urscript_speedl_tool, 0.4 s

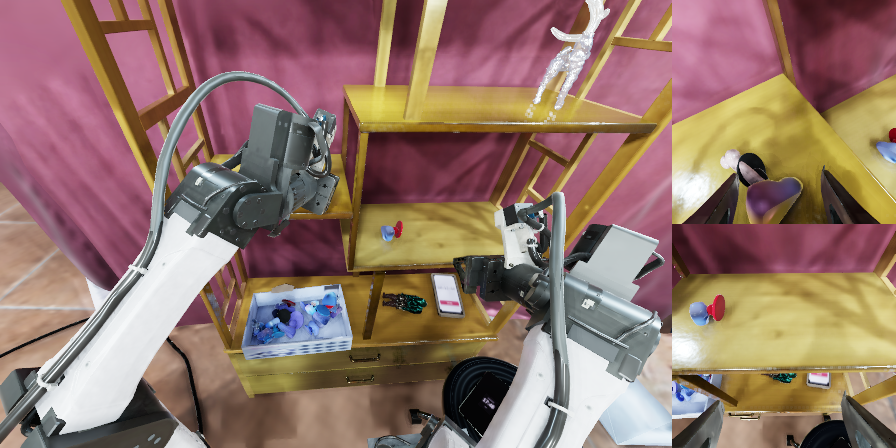R 275 343 327, -7 47 88, 100 -1 8, 82. L -34 242 436, 20 36 91, 92 25 -30, 57. Camera 724, 2 63 78, 100 -3 0

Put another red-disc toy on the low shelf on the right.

speedl(in_tool([-0.029, -0.076, 0.020, 0.02, -0.14, -0.04]), a=5) # right
rq_move(27) # right
speedl(in_tool([0.011, -0.008, -0.084, 0.02, 0.01, -0.01]), a=5) # left
rq_move(94) # left
